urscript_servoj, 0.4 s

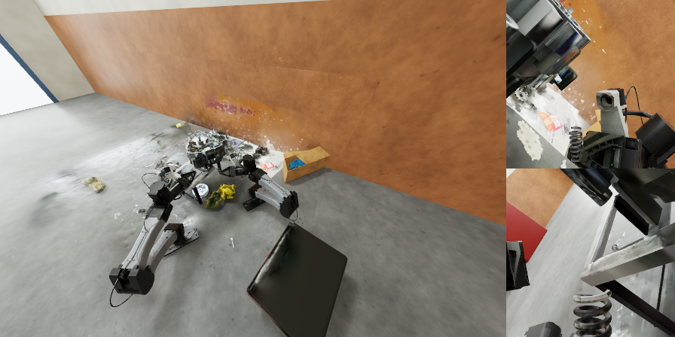R joints 14 15 20 -12 -48 43, 154 -95 251, 47 88 -8, 55 -36 -75, 17. L joints -34 23 27 1 28 -52, 154 62 323, 47 -88 7, -60 -25 76, 59. Camera -491 77 903, 61 -38 -69, -52 -85 0
servoj([0.2445, 0.2628, 0.3530, -0.2139, -0.8326, 0.7581]) # right
rq_move(207) # right
servoj([-0.5864, 0.4010, 0.4736, 0.0138, 0.4968, -0.9046]) # left
rq_move(93) # left

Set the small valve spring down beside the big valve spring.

servoj([0.5413, 0.2858, 0.2837, 0.0836, -0.6784, 0.8915]) # right
rq_move(255) # right
servoj([-0.7189, 0.4852, 0.4438, 0.1241, 0.5043, -0.9093]) # left
rq_move(90) # left
